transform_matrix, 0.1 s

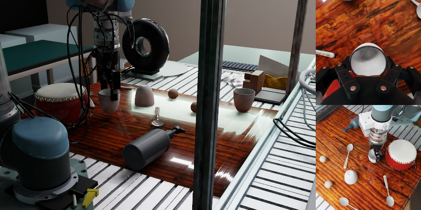R 433 133 78, 0 0 -100, -50 -87 0, 77. Camera -516 -587 507, 81 45 -37, 49 -87 0
matrix: 0.867 -0.498 0.002 0.433 -0.498 -0.867 0.000 0.133 0.001 -0.001 -1.000 0.078; gripper: 0.077

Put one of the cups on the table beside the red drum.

matrix: 0.867 -0.497 0.001 0.423 -0.497 -0.867 0.000 0.152 0.001 -0.001 -1.000 0.073; gripper: 0.037
